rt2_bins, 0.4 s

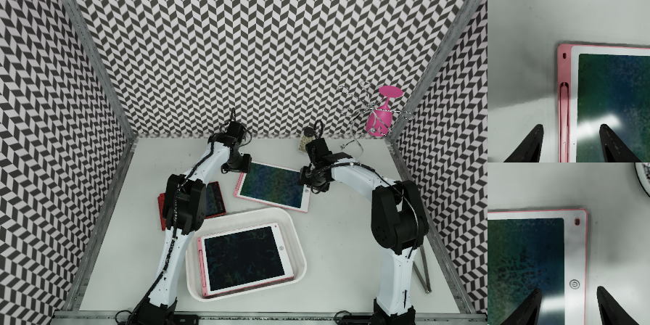R 462 -163 46, 36 6 -93, -23 -96 -16, 54. L 529 86 46, 29 -24 -93, -24 -96 18, 52. Camera -120 75 882, 63 0 -77, 1 -100 0

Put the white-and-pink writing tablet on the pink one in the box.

0 128 128 128 128 127 128 101 128 128 128 128 128 128 109
